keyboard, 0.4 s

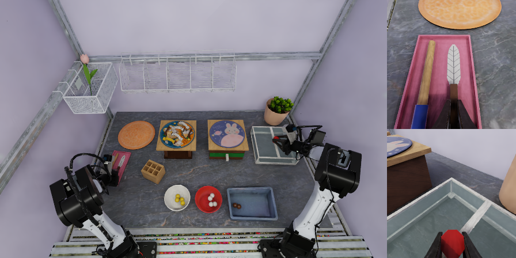R 421 804 600, -63 37 69, 74 -1 68, 24. L -398 868 454, 12 63 77, 99 -2 -14, 9. Camera 887, -1 77 64, 100 1 0

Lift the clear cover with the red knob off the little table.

R> x14 L> x9
